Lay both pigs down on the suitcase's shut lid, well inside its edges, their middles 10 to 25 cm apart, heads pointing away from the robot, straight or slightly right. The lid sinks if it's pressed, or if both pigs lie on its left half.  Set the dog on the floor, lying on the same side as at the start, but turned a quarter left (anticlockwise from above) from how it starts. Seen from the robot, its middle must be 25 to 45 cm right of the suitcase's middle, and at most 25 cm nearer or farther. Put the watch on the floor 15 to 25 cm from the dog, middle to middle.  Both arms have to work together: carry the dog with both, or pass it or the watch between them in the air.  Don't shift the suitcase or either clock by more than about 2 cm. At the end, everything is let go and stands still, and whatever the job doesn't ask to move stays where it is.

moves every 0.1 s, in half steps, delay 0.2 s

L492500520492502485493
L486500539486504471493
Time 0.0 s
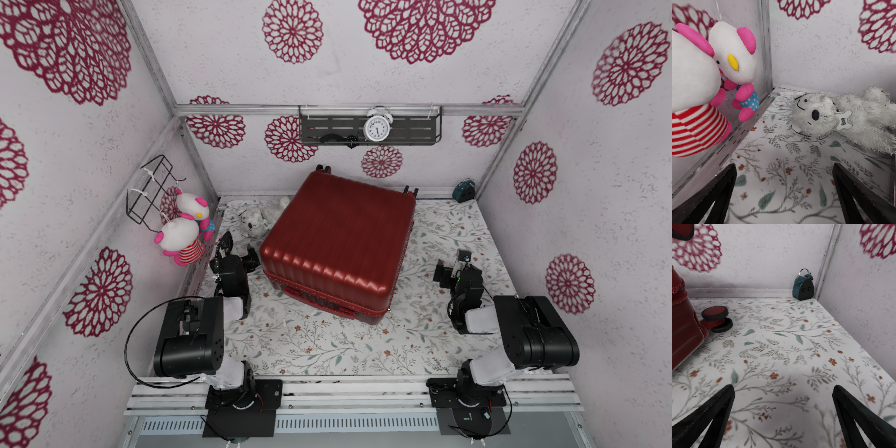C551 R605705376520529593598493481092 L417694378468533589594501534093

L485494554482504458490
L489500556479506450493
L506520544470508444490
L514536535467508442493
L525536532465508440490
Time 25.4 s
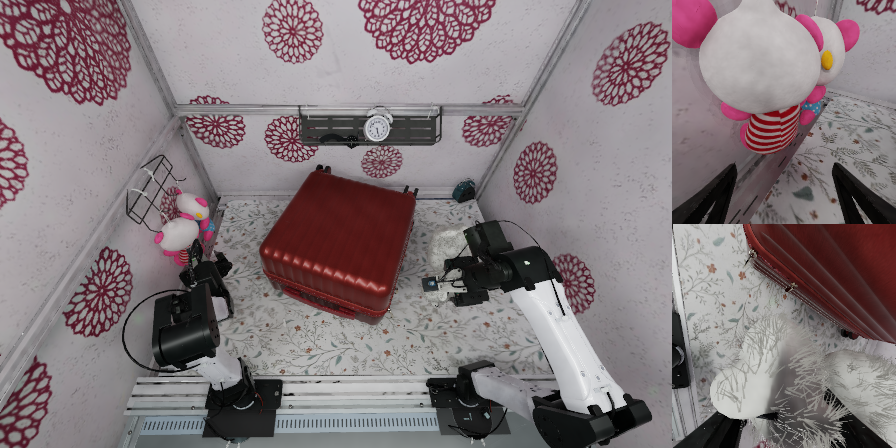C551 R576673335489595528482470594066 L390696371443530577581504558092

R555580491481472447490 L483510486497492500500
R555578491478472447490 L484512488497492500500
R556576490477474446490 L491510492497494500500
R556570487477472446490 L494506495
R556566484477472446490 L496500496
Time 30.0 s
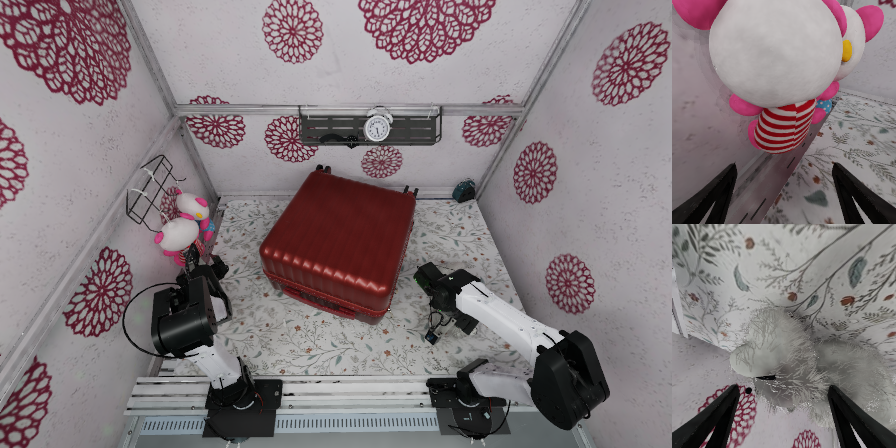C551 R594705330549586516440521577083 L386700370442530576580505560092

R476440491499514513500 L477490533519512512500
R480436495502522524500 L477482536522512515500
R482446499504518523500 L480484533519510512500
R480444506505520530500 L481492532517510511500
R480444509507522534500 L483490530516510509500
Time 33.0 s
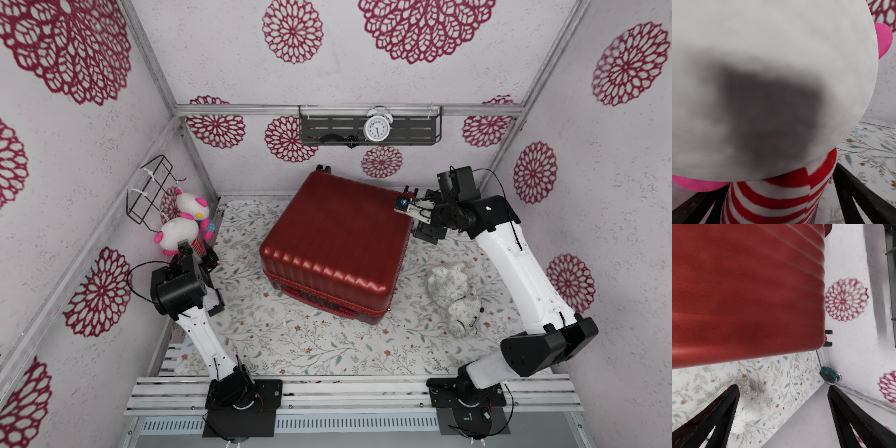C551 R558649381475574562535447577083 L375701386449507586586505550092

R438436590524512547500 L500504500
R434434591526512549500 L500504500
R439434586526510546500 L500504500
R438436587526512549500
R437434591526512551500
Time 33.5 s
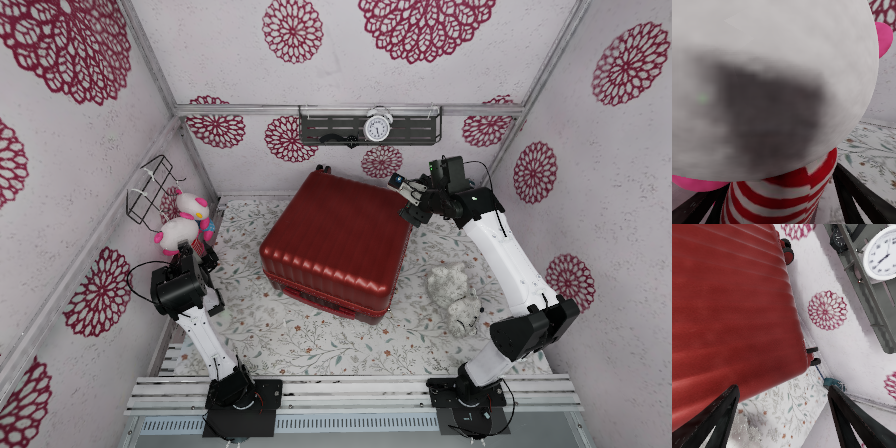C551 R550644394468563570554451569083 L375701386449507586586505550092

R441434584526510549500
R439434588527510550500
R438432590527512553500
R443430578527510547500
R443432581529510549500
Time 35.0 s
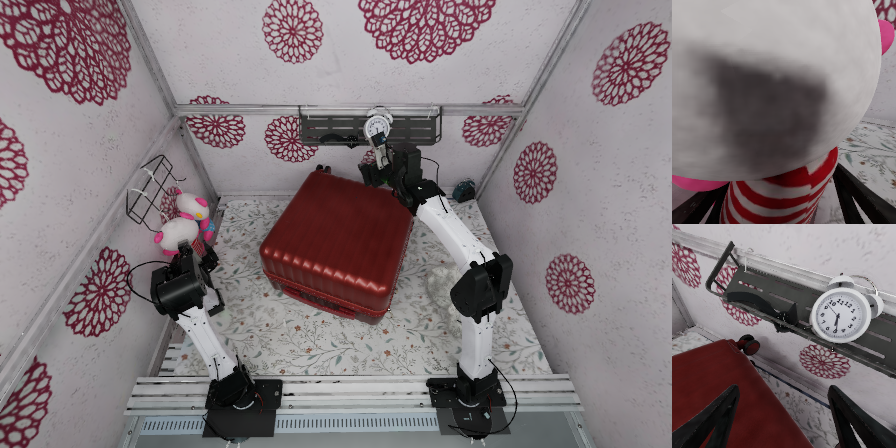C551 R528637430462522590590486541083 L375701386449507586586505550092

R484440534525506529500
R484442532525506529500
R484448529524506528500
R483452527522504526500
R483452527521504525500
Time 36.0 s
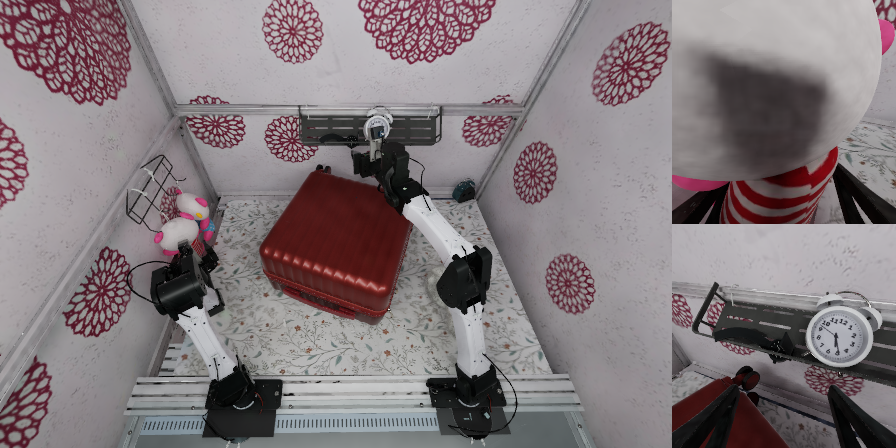C551 R525633438467509594594499533083 L375701386449507586586505550092

R492464509516498512500
R492464509516498512500
R493468507513498509500
R496474504510498507500
R497480500507498504500
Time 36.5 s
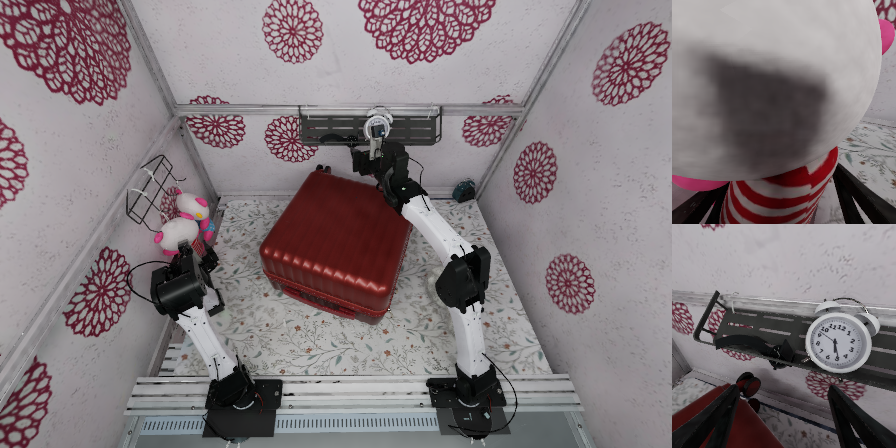C551 R525630439467504594595501533083 L375701386449508586586505550092

R497488500
R499496499
hold
R500506500
R500506500
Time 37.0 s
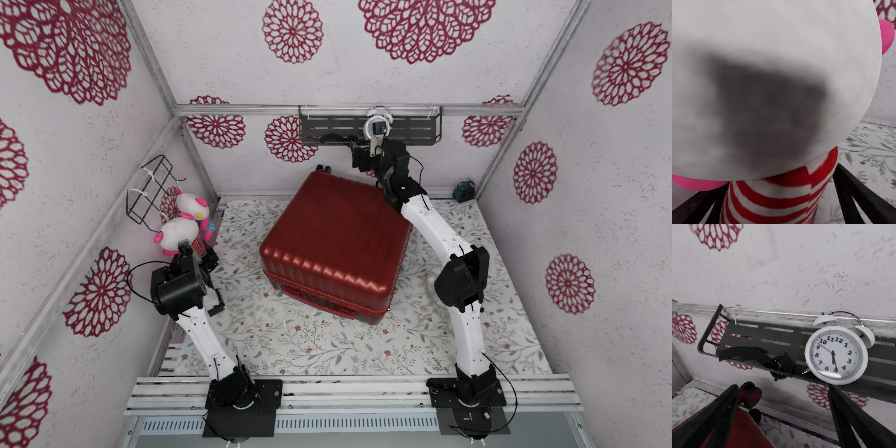C551 R524627439467500595594502533083 L375701386449508586586505550092

R500506500
R500506500
R500506500
R500506500
R500506500
R500506500
R500500500500500500460 L500500500499500499460
R500494500501502501460 L500500500500500500460
R500488503504502501465 L499500499501500499460
R500480503506502503486 L497500500501500499460
R499474504509502503493 L497500500501500499460
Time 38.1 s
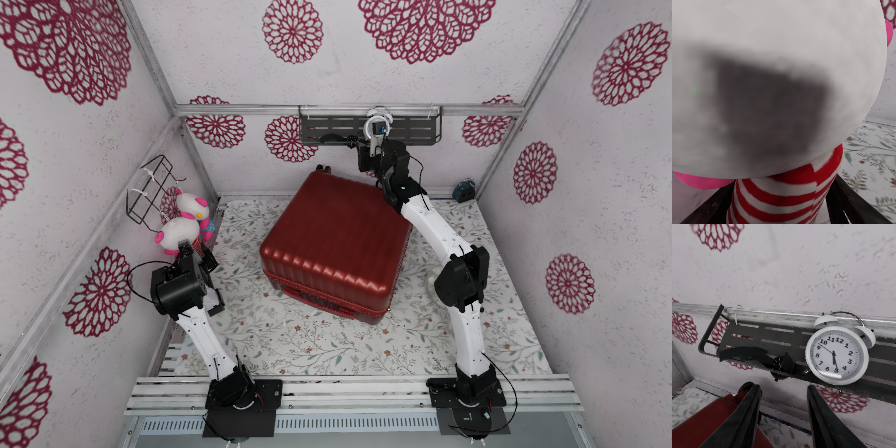C551 R524627439467500594594502533038 L375701386450508586587505550070

R497470506510502504500 L497500500501500499460
R496472510513502504500 L528496499501502484490
R496472513513504504500 L557490498499502469490
R496478510511504502500 L554492495500502467490
R493480513511504502500 L565486495500502462490
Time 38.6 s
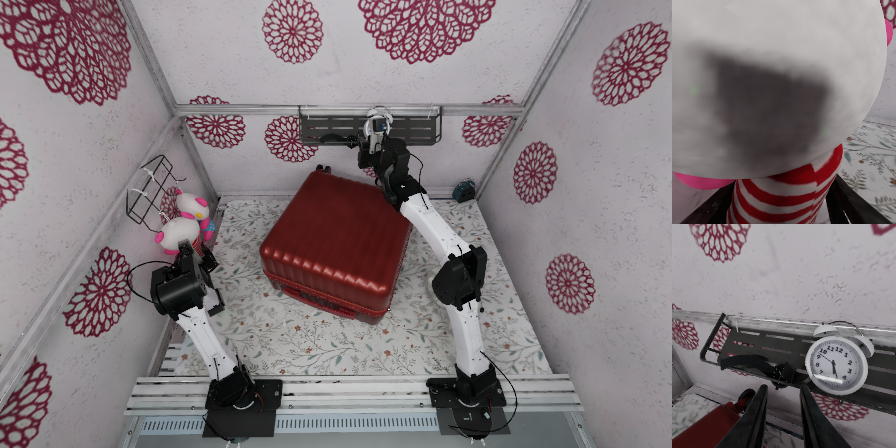C551 R524624440467495594594502533031 L378701386451510586587502549070

R493480516513504504500 L571478495501502460490
R496482513513504504500 L558480494502500466490
R495492517511506502500 L562474492502502466490
R495496520511508502500 L565468492503502465490
R492502526514508502500 L566468488503502473490
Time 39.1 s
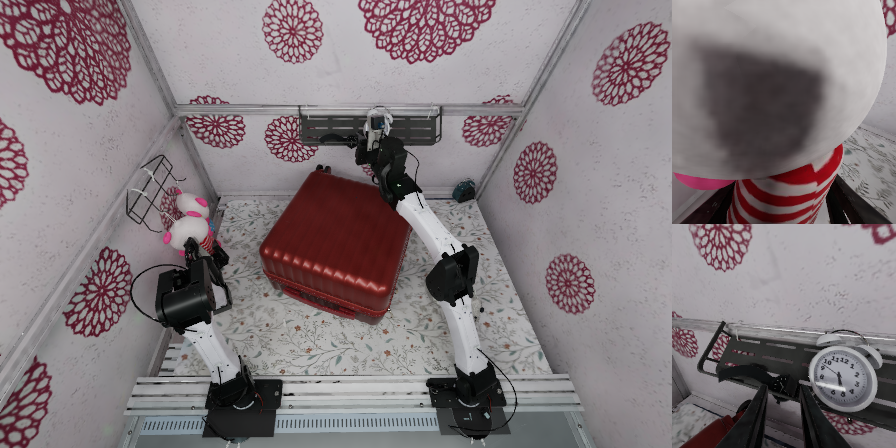C551 R522623443467491594594503533031 L390700385456523587586482548070

R491510527513508501500 L558470488505500483490
R491514524510508501500 L543472489505498494490
R494512521510508501500 L539474490
R496510516510506501500 L541470492
R498506514510506501500 L544466494
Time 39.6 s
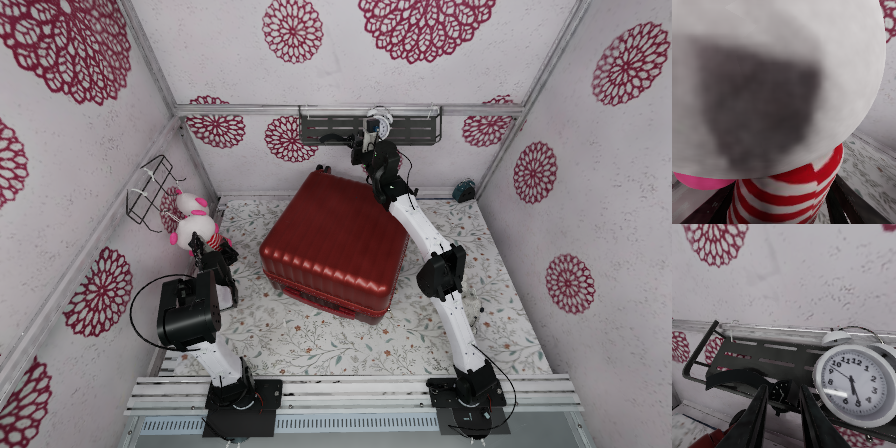C551 R520627449469486594595503531031 L400696384459528587583471548070

R500498508510506501500 L534470496
R500496506508506500500 L530468498
R502498504506506500500 L524466498
R502498504506506500500 L527462498504502504490
R500500503506504500500 L523464499507504504490
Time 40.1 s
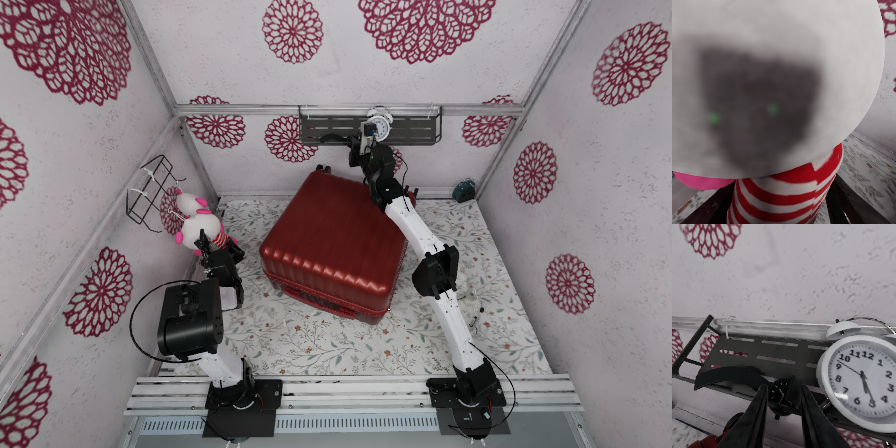C551 R519629451470484594595502531031 L405694383458529586582471549070

R501498501506504500500 L520460502507504504490
R501496501504504498500 L514452502511502505490
L516440504514502505490
L516430507519502506490
L510432507519500506490
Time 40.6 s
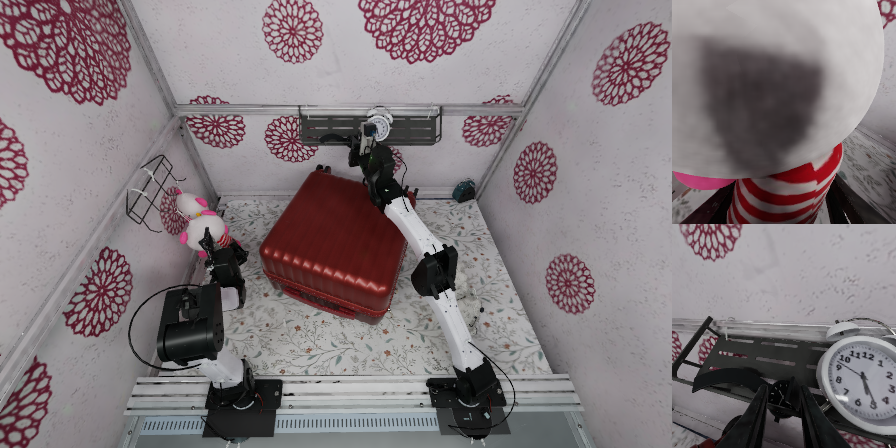C551 R519629451471482594595503530031 L408695382460535585583473549070

L504436507520498505490
L502440510520498505490
L500438508521498506490
L502436510521500506490
L502436510521500506490
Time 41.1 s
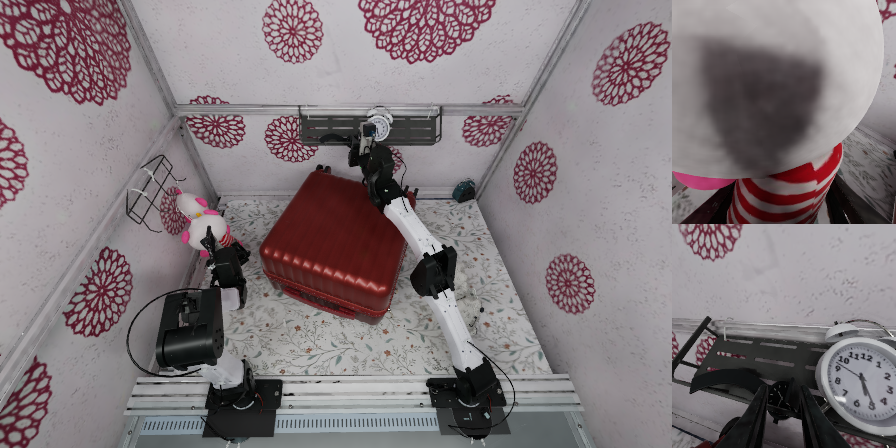C551 R519629451472482594596501529031 L409694381461536585583474550070

L500440511521500506490
L499452510517500505490
L499468510513500504490
L500480506506500503490
L500490503
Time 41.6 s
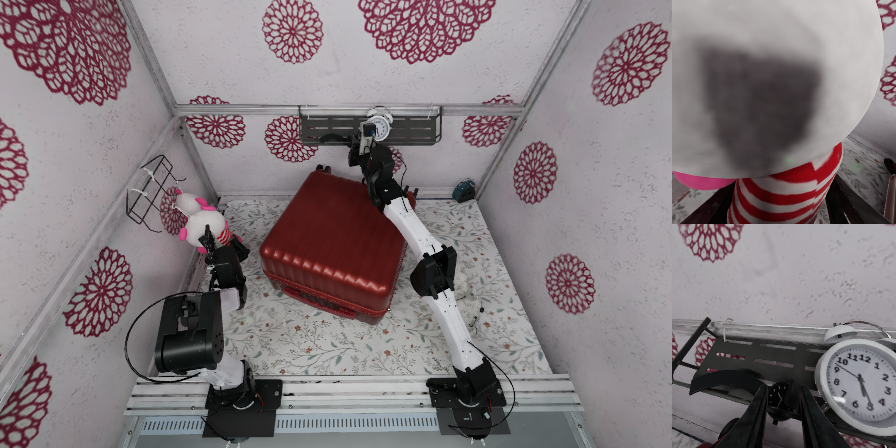C551 R519629451472481594596501529031 L409687383460527587583471547070

hold
hold
L500504500
hold
hold
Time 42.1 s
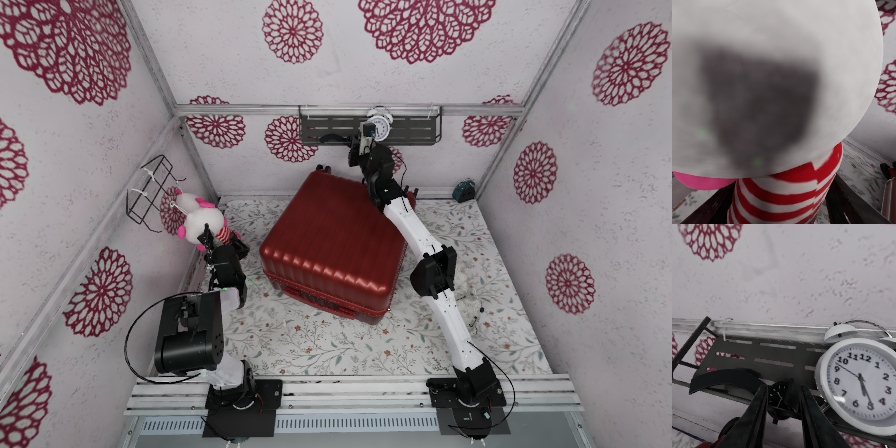C551 R519629451472482594596501529031 L409686383460526588583471547070

L500504500
L500504500
L500504500
L501506499
L501504499
L501504499
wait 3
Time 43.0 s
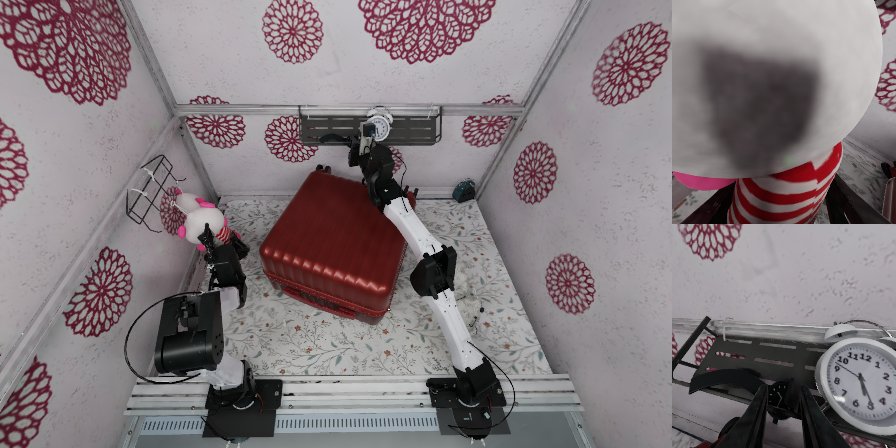C551 R519629451472482594596501529031 L409686383460527587583471547070

R500504500499498501500
R501508501497496500500
R501508501
R501502499
R498494496
R498494496
R501494496
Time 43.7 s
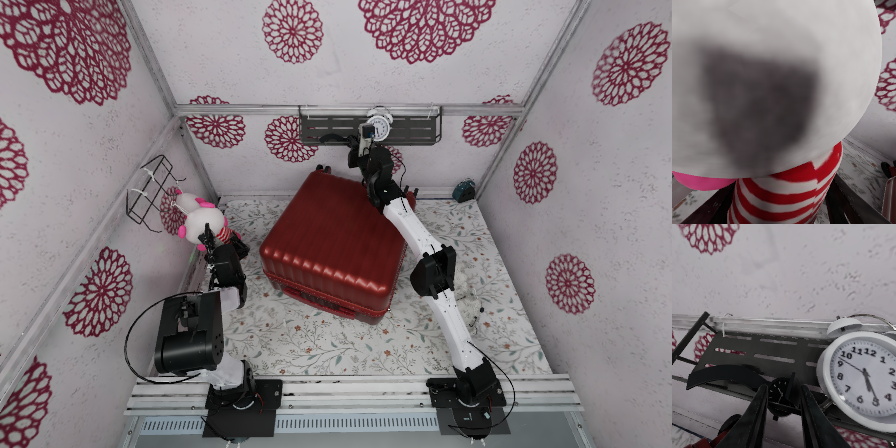C551 R519631452472483594596501529031 L409686383460527588583471547070

R501496496
R500496497
R498496496
R500496497
R500496497
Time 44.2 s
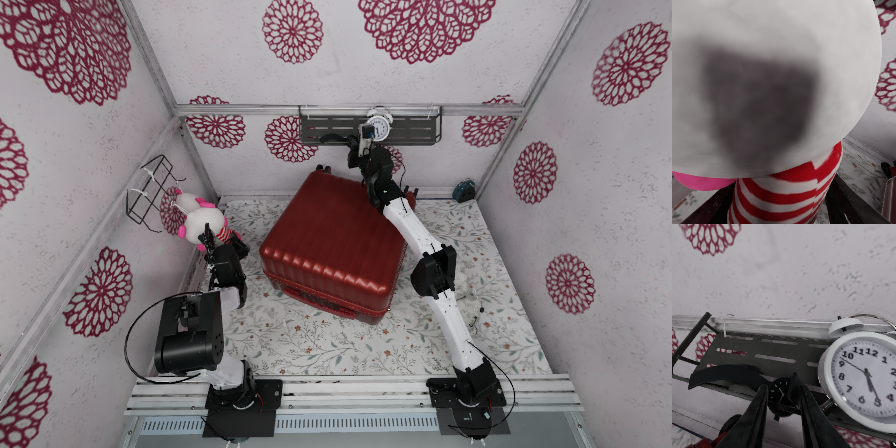C551 R518631452471482594595501530031 L409686383460527587583471547070

R501496496
R500496497
R501496499
R503494500
R503494500500502500495
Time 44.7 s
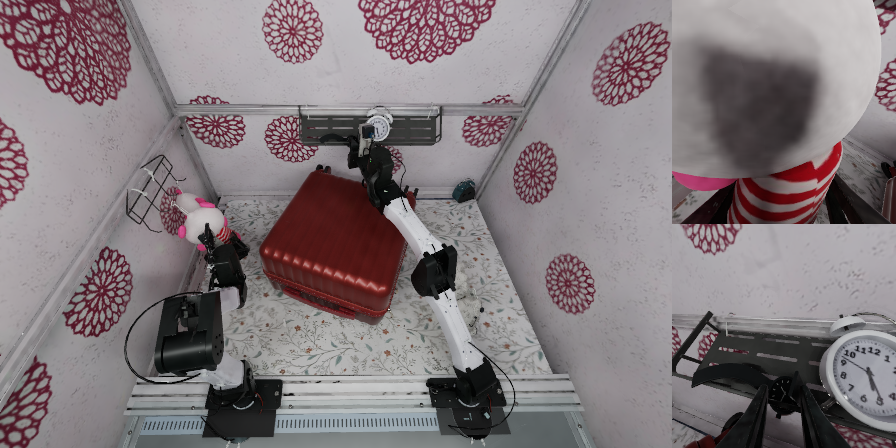C551 R518631451470484594595502531031 L409686383460527588583471547070

R501494499500500500495
R501494499503500500494
R501494501504500501494
R500494500504500501494
R500494500504500501494
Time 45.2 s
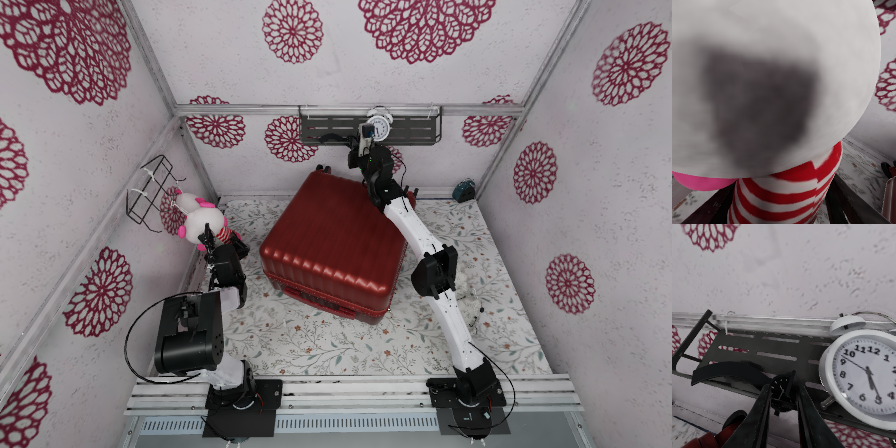C551 R518631451470485594595501530022 L409686383460527588583471547069

R500494500504500501494
R500494500504500501494
R500496500503500500494
R500498500503500500495
R499500501500500500495
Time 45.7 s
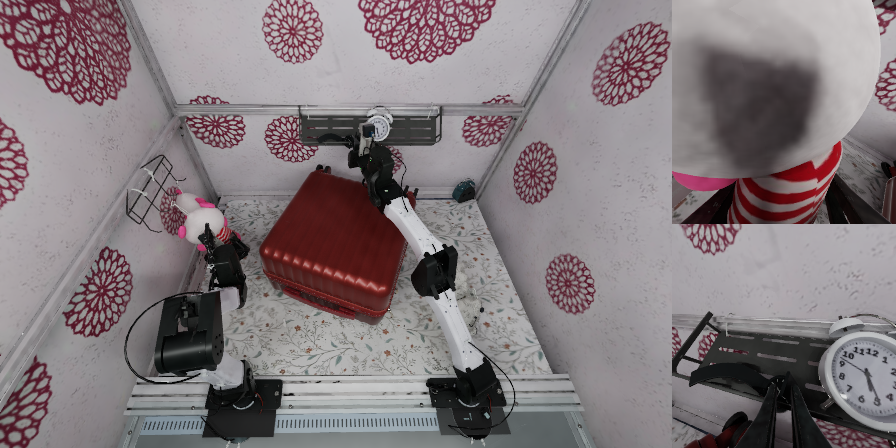C551 R518630451470484594595502530011 L409686383460527587583471547069

R499504501500500500495
R499504501500500500495
R500508503499500499495
R500508503
R499508501
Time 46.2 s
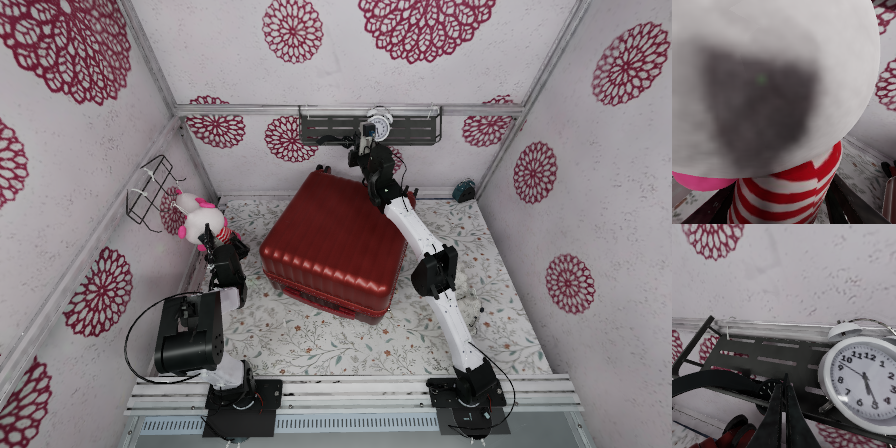C551 R518629451470483594595502531004 L409686383460527587583471547069

R499508501
R499508501
R503504503503506500507
R506500505506510503500
R511496505511514505500
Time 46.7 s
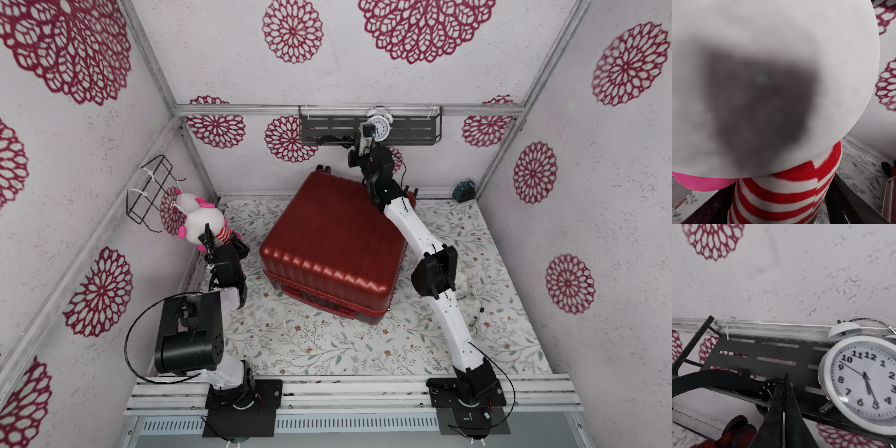C551 R518630451470482594595502531003 L409686383460527587583471547069

R517492508514518508500
R517494508513516507500
R511496505509512503500
R509498503504510501500
R507498501504508501500
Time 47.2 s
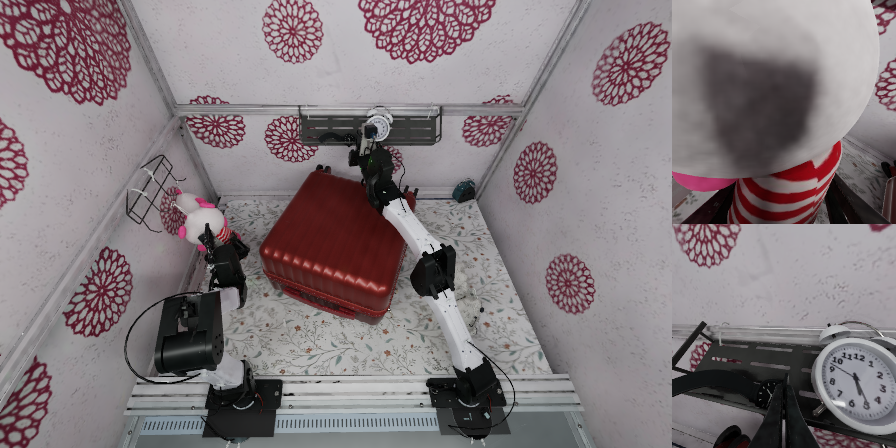C551 R520629452476476594597503526004 L409686383460527587583471547069

R506498503504508501500
R504500501504506501500
hold
hold
hold
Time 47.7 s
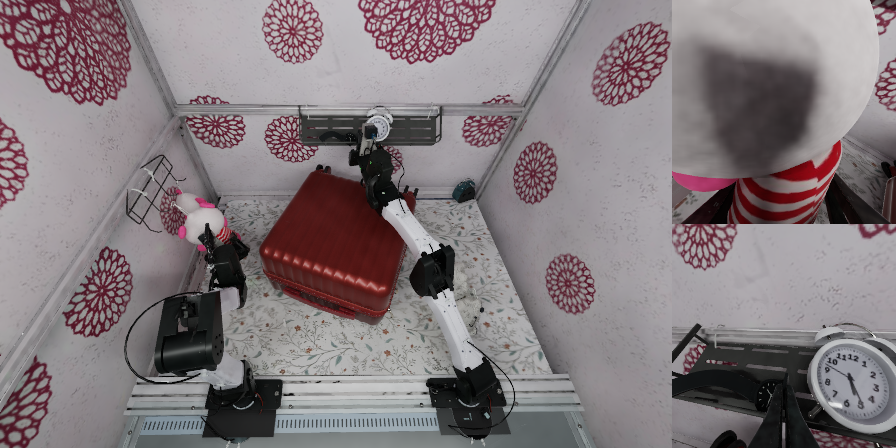C551 R521628452479474594597503523004 L409687383460527587583471547069

R499506501
R499506501
R497506503
R499506501
hold
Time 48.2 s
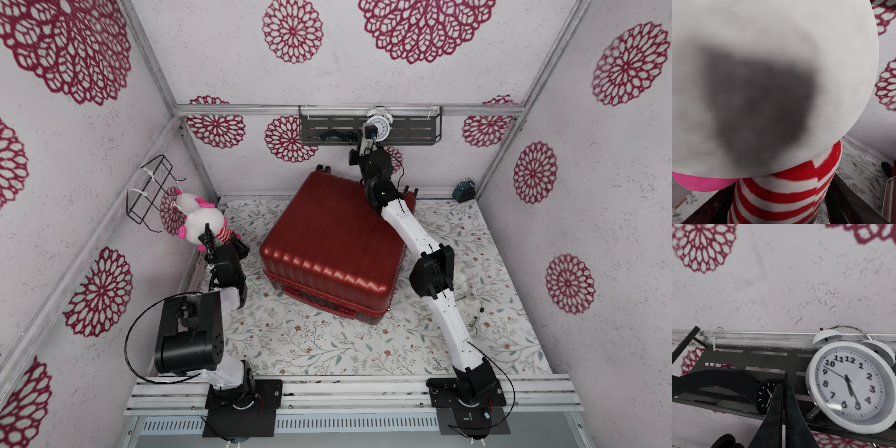C551 R522628452480474594598503522004 L409687383460527587583471547069

hold
hold
R498500493491500497508
R500500486486500495500
R498502479480500492500
